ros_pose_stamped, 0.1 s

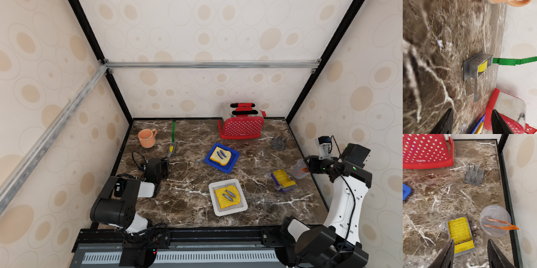R 257 -418 242, 71 -1 -71, -1 -100 0, 39. L 363 254 62, 86 -13 -49, 49 -6 87, 44. Camera -121 66 879, 64 -1 -77, -1 -100 0
right_pose: {position: {x: 0.2574, y: -0.4178, z: 0.2416}, orientation: {x: 0.924, y: -0.007, z: 0.383, w: 0.001}}
right_gripper: {position: 0.0385}
left_pose: {position: {x: 0.3629, y: 0.2543, z: 0.0624}, orientation: {x: 0.651, y: 0.567, z: 0.325, w: 0.385}}
left_gripper: {position: 0.0441}

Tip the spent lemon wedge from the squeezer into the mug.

right_pose: {position: {x: 0.2575, y: -0.4176, z: 0.2415}, orientation: {x: 0.923, y: -0.007, z: 0.384, w: 0.001}}
right_gripper: {position: 0.0401}
left_pose: {position: {x: 0.3693, y: 0.2564, z: 0.0698}, orientation: {x: 0.643, y: 0.568, z: 0.337, w: 0.389}}
left_gripper: {position: 0.0449}
